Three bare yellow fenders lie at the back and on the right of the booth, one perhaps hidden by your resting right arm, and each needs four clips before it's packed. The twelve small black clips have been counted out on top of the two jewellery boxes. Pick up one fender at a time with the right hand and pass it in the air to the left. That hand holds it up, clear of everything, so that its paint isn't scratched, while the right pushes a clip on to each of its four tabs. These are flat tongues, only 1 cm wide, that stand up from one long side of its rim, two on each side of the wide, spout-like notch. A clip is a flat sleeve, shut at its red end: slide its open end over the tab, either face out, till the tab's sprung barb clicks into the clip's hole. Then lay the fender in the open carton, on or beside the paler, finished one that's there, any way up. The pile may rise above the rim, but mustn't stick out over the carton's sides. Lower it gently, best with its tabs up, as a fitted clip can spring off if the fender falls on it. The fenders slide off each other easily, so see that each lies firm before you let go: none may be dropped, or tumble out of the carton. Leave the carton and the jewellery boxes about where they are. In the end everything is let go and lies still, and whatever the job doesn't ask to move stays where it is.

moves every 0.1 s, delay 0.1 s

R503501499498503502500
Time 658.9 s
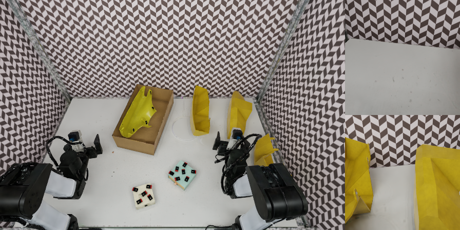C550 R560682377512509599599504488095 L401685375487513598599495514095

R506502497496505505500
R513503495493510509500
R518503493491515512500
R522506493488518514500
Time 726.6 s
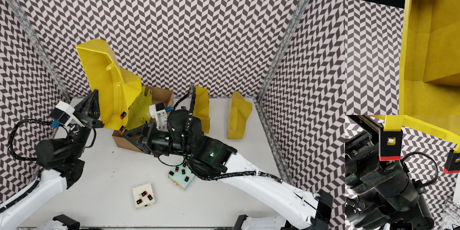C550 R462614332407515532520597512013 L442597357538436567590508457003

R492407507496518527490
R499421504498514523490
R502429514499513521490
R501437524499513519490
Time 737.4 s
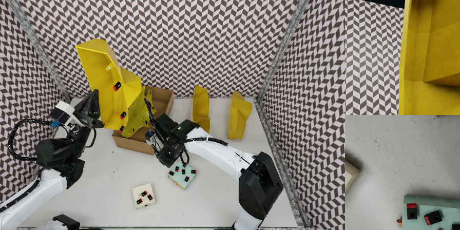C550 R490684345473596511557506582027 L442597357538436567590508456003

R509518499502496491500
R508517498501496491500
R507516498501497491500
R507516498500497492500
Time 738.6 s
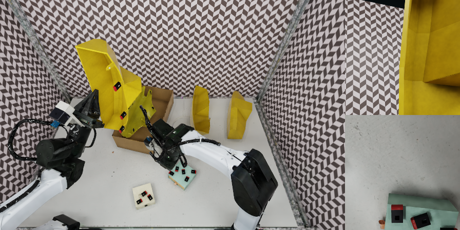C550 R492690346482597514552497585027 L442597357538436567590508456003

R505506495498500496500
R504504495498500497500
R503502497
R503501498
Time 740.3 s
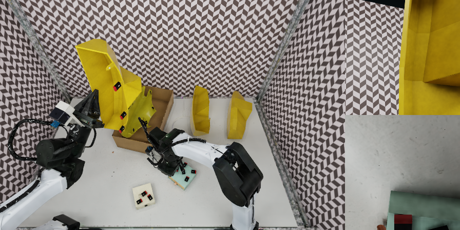C550 R495705343496600502551500586027 L442597357538436567590508456003

R500508502
R500508502499500499500
R500507502499500499500
R500509501498500499500
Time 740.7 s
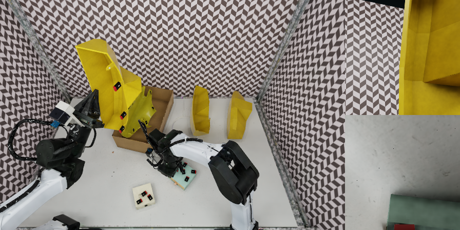C550 R495707342498600500551501586028 L442597357538436567590508456003

R500506502
R499503502
R499502503
R499502503
R499502503
R499502503
R499502503
R500502503
R500502503
R500502503501500500473
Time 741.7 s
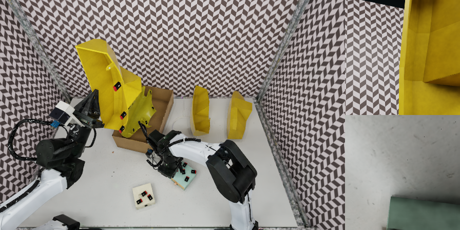C550 R495708342499600499551501586028 L442597357538436567590508456003

R500502503501500500472
R499502501500500500488
R499502501500500500488
R499502501500500500488
R498496501501500501490
R497490500502500503490
R496478502505500505490
R494467504508500508490
R493452503511497509490
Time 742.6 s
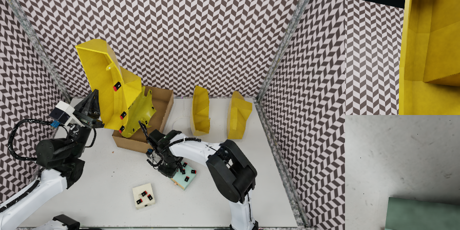C550 R495708343498600500552501586013 L442597357538436567590508456003

R492439501514495509490
R491432498518491508490
R490430496521487506490
R490430495524485506490
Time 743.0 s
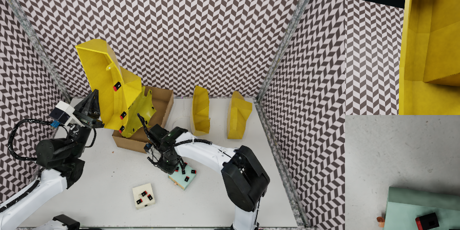C550 R492692343489599514546493588013 L442597357538436567590508456003

R492429496525485506490
R493429498526486506490
R493428499527486506490
R492428499527486506490
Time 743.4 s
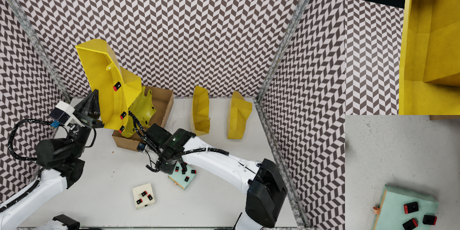C550 R489676341482593532532475591013 L442597357538436567590508456003

R492427499527486507490
R492425499528486508490
R492424499528486509490
R491422499529486510490
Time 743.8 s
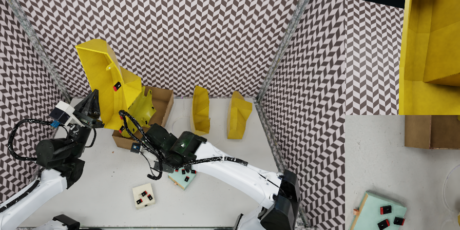C550 R486659340473583548519456588013 L442597357538436567590508456003

R490420500529486510490
R490420499529486511490
R491419499529486511490
R492418497529485511490
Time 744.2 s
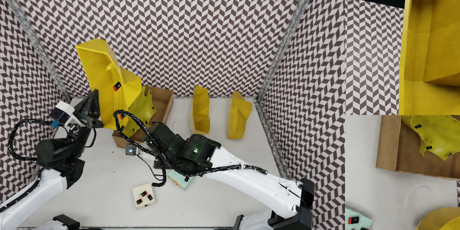C550 R483643340460570560507437578013 L442597357538436567590508456003

R492416497529485512490
R492414495529485513490
R492413494529485514490
R493411493529485514490
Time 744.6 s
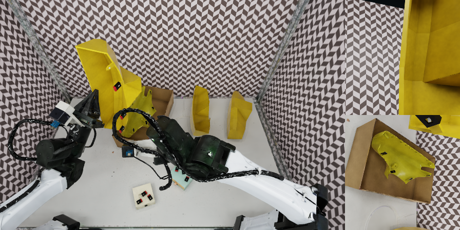C550 R479626340447553566499421562013 L442597357538436567590508456003

R497428493523489513490
R497427491522488513490
R497424489523487513490
R495415487526484514490
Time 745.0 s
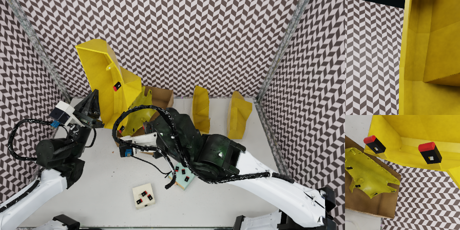C550 R476613340438539569495411546013 L442597357538436567590508456003

R498427488521488514490
R499428487521487513490
R499426487522486513490
R498417486525484514490
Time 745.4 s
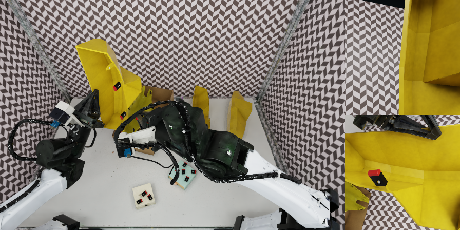C550 R473598338428524565494404529013 L442597357538436567590508456003

R497413485527482514490
R496418483527482513490
R496423482526482512490
R500441482520487510490
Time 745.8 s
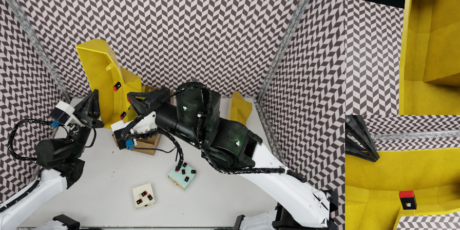C550 R470580338418505557498400507013 L442597357538436567590508456003

R504456483513491509490
R507469485508494508490
R509472487506496508490
R510472489505497508490
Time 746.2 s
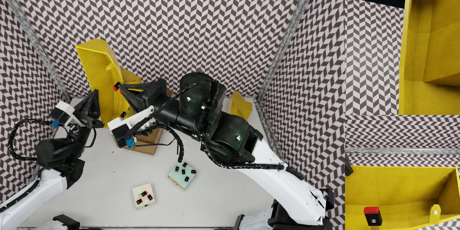C550 R468576336414501552499400500013 L442597357538436567590508456003

R510472490505498509490
R510474491504499508490
R510481493503499506490
R509486494502499504490
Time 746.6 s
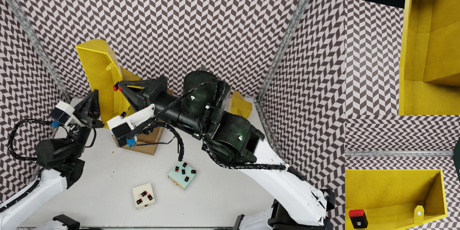C550 R469571335414495550504400497013 L442597357538436567590508456003

R507491495
R503496498
hold
R498505502
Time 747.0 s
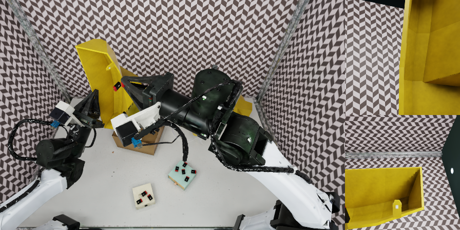C550 R471567333414491549507400495013 L442597357538436567590508456003

R498506502
R498506502
R485505501
R475504501
R474504501498501499490
R474504505
R480501509499503500490
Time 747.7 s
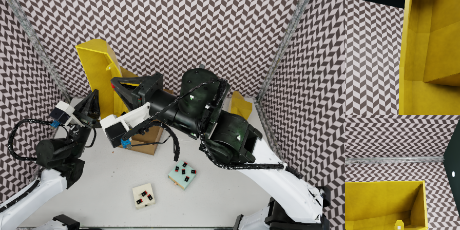C550 R464568333412493548506400496013 L442597357538436567590508456003

R483498510
R485499508
R488500505
R491500505
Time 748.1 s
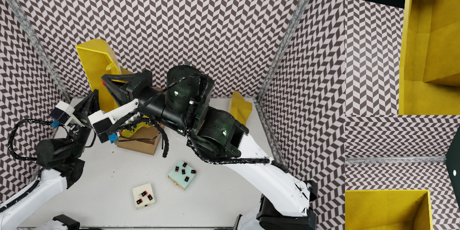C550 R460567335413492549507400496013 L442597357538436567590508456003

R492500507
R492500508
R491502510
R491504510
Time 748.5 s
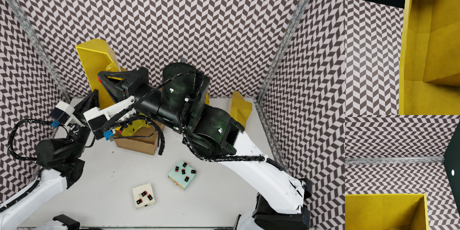C550 R459566336413491549508400495013 L442597357538436567590508456003

R493504509
R495505506
R495505503
R496505502
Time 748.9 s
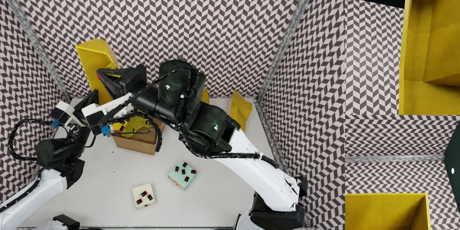C550 R458566338414491550508400495014 L442597357538436567590508456003

R496505502
R495505502
R496505502
R496504502
R498503501
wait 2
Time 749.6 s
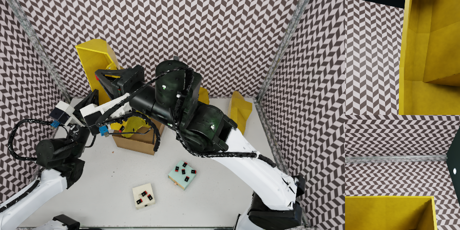C550 R457567339414492550507400496013 L442597357538436567590508456003

hold
R503500504500502500490
R506499508
R510499515500505500490
R513499519500506500490
R512499518500506500490
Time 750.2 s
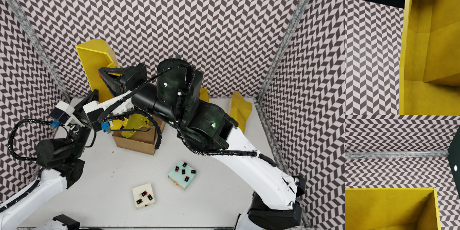C550 R459567342416492553507400496013 L442597357538436567590508456003

R509500513500504500490
R505500506
R502500502
R501499501 L500498498
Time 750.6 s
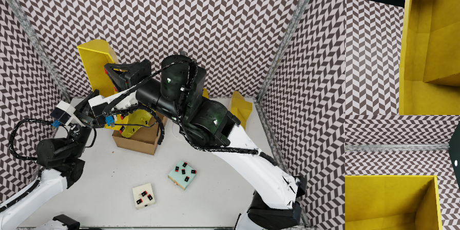C550 R460568344417493555506400496014 L442598357538437567590508456003

R501499501 L500498498
R501499500500501500490 L500498498
R501499500 L500499498
R499499498500500500490 L500499498
R498499496 L500499498
R496499494500499501490 L500499498
R495499492500498501490
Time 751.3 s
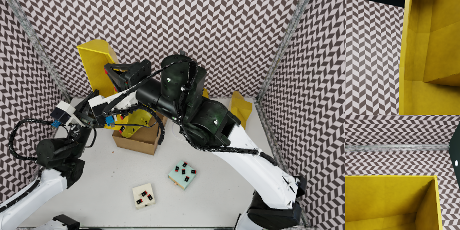C550 R460568344416493554506400496013 L442597357538436567590508456003

R495499491
R494500491500498500490
R495500492
R496502494 L500501501
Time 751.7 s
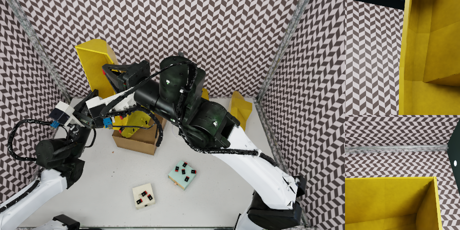C550 R460567342416492554507400496014 L442596356538435566590508456003

R496503496 L500503503
R497503496 L500503503
R497503496 L500503503
R497503497 L501503503
R497503497 L501503503
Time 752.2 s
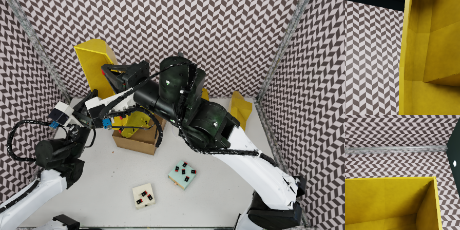C550 R460567342417492555507400496013 L442596356538435566590508456003

R497503497 L501503503
R497503497 L501503503
R497503497 L501503503
R497503497 L501503503
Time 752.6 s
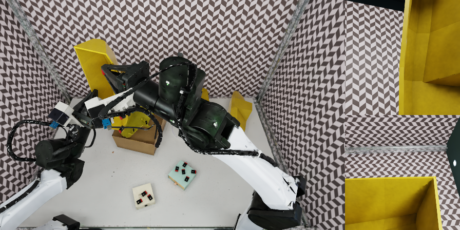C550 R459566342417492555507400496013 L442596356538435566589508456003

R497503498 L500503503
R497503498 L501503503
R497503498 L501503503
R497503498 L501503503
R498503498 L500503503
R498503498 L500503503
R498503498500498499540 L501503503
R498503499500498499540 L501503503
R499502500500499500540 L500502501
R507495509501504502540 L498495495
R509492511502505503536 L497490491505500499497
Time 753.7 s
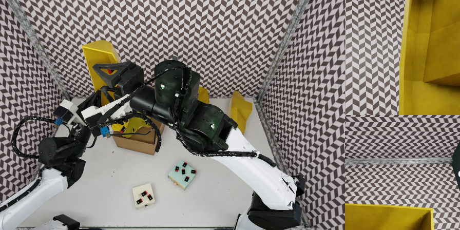C550 R456570339413495549504400498077 L443600359539440570590507456003

R508491509502505503517 L497489490505500499497
R508491508502505503500 L497490490505500499497
R506492505502503503500 L498490491505500499497
R505493503501503502500 L498493493504500499497
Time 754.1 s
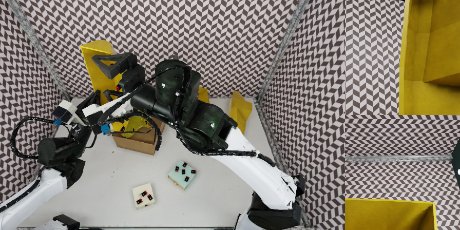C550 R457569340414494550505400497094 L442598358538438568590507456003

R504495502 L500497497
R513497496500502501500
R522498490500503502500
R531509494497505504500 L501502501
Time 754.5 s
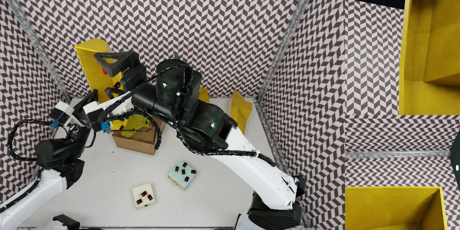C550 R459570341415494553505400497094 L442597357538436567590508457003

R536513500494508508500 L501502501
R527508503495506509500 L501502501
R524511509493507511500 L501504504497500501497
R523517512491508512500 L501507506495500502497
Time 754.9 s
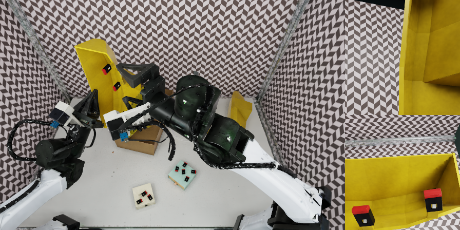C550 R469575341420493559510400501094 L442597357538436567590508457003

R524523512490509511500 L500509508493500502497
R527520512489509513500 L500514513489499503497
R530517512489510515500 L501519517486498505497
R531519512489510515500 L500522521484497505497
